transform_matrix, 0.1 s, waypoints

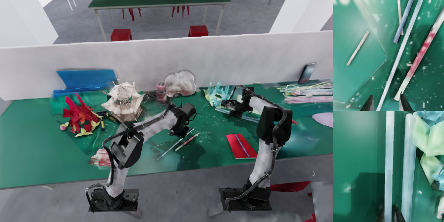R 506 -370 19, 36 17 -92, 87 -42 26, 10. L 313 0 86, 19 -9 -98, -50 -86 -2, 26. Camera -117 60 825, 63 1 -78, 0 -100 -1
right matrix: 0.343 0.869 0.356 0.506 0.891 -0.421 0.170 -0.370 0.297 0.259 -0.919 0.019; gripper: 0.010
left matrix: 0.842 -0.505 0.190 0.313 -0.498 -0.863 -0.086 0.000 0.208 -0.023 -0.978 0.086; gripper: 0.026

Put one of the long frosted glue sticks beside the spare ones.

right matrix: 0.347 0.874 0.340 0.501 0.886 -0.424 0.186 -0.372 0.307 0.237 -0.922 0.011; gripper: 0.005
left matrix: 0.640 -0.754 0.146 0.306 -0.738 -0.657 -0.152 -0.044 0.211 -0.011 -0.977 0.072; gripper: 0.027
